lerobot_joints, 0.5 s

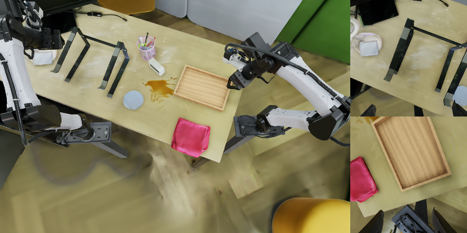R joints 36 63 62 -74 -12 -4, 148 -249 185, 10 34 -94, 68 -71 -19, 60. L joints 12 77 98 -83 6 11, 277 444 310, 49 0 -87, 0 -100 0, 92. Camera -241 -4 986, 30 0 -95, -4 -100 -1
{"right_j1.pos": 35.6, "right_j2.pos": 62.6, "right_j3.pos": 62.3, "right_j4.pos": -73.8, "right_j5.pos": -12.1, "right_j6.pos": -4.2, "right_grip.pos": 65, "left_j1.pos": 12.3, "left_j2.pos": 76.6, "left_j3.pos": 98.4, "left_j4.pos": -83.3, "left_j5.pos": 6.3, "left_j6.pos": 10.9, "left_grip.pos": 100}

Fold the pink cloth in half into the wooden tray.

{"right_j1.pos": 51.7, "right_j2.pos": 69.0, "right_j3.pos": 56.0, "right_j4.pos": -62.4, "right_j5.pos": -17.7, "right_j6.pos": 0.9, "right_grip.pos": 56, "left_j1.pos": 12.3, "left_j2.pos": 76.6, "left_j3.pos": 98.4, "left_j4.pos": -83.3, "left_j5.pos": 6.3, "left_j6.pos": 10.9, "left_grip.pos": 100}
